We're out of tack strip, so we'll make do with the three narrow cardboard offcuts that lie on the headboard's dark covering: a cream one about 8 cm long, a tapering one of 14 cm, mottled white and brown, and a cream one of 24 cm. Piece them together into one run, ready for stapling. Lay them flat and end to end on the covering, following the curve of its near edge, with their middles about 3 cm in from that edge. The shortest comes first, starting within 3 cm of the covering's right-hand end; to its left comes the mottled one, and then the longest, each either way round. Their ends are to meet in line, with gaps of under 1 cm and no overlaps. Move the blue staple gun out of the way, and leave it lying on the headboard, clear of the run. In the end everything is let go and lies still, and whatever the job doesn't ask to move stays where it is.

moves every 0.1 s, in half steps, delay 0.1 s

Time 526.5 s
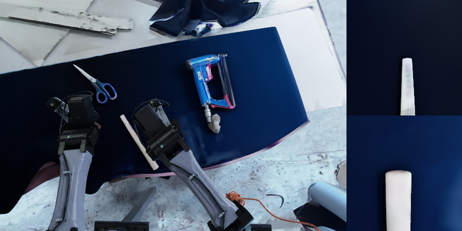C580 R487691270497598521594496533055 L408692284447576537559501581049

R498502502
R498502502
hold
hold
R500506500
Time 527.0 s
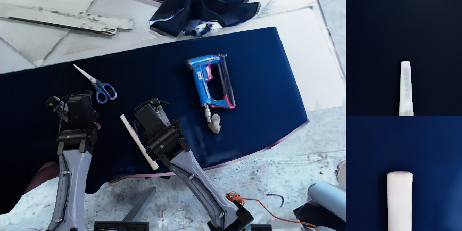C580 R487690270496598522594497533055 L407692285447576538558501581049

R502508500
R502508500
R502508500
R500538500 L502528498
R498562500 L502552500
R498568500 L502558500
R495552503 L502570500
